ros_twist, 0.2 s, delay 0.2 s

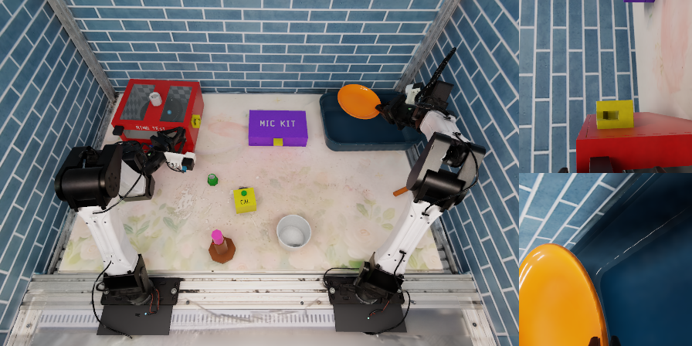R 552 -424 137, 73 42 -53, -19 -62 -76, 5. L 464 240 100, 83 -55 -8, -7 3 -100, 48. Camera -118 -8 833, 51 -1 -86, -1 -100 1

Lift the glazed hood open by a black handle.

right_twist: {linear: {x: -0.036, y: 0.055, z: 0.012}, angular: {x: -0.03, y: -0.01, z: 0.07}}
right_gripper: {position: 0.000}
left_twist: {linear: {x: -0.001, y: 0.000, z: -0.015}, angular: {x: -0.03, y: 0.07, z: 0.01}}
left_gripper: {position: 0.016}
